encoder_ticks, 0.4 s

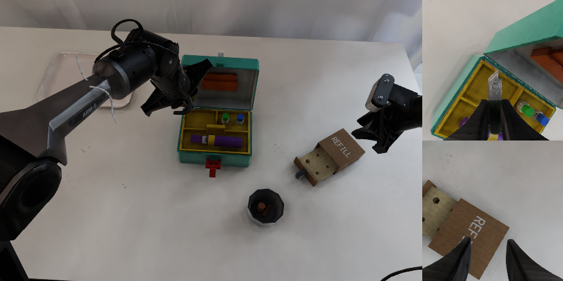R joints -26 108 -74 35 59 -99, 391 -313 110, 25 43 -87, 88 -48 1, 32. L joints -31 111 -92 -1 53 -64, 423 84 148, 31 -15 -94, 54 -79 31, 11. Camera 6 10 693, 50 2 -87, 5 -100 1
1752,3280,1209,2451,2723,917,32,1701,3311,1000,2042,2649,1316,11

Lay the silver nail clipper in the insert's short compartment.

1752,3280,1209,2451,2723,917,32,1660,3339,1003,2083,2604,1124,0
